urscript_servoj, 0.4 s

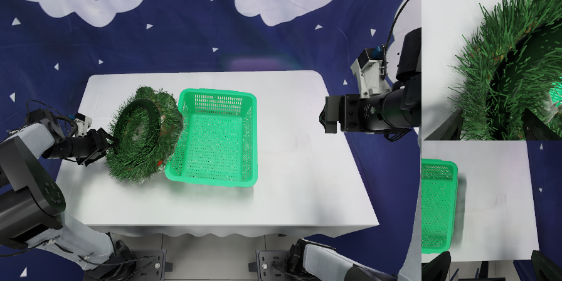R joints -14 76 99 -84 -5 -12, 269 -279 330, 49 -2 -87, -2 -100 2, 92. L joints 33 103 61 -41 36 5, 332 326 69, 41 -43 -80, 30 -77 57, 67. Camera -7 2 727, 49 0 -87, 1 -100 0
servoj([-0.2412, 1.3227, 1.7201, -1.4692, -0.0929, -0.2023]) # right
rq_move(0) # right
servoj([0.5713, 1.7904, 1.0726, -0.7126, 0.6290, 0.0864]) # left
rq_move(68) # left

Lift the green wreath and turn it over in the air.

servoj([0.5712, 1.6815, 1.1042, -0.7497, 0.6137, 0.0876]) # left
rq_move(130) # left
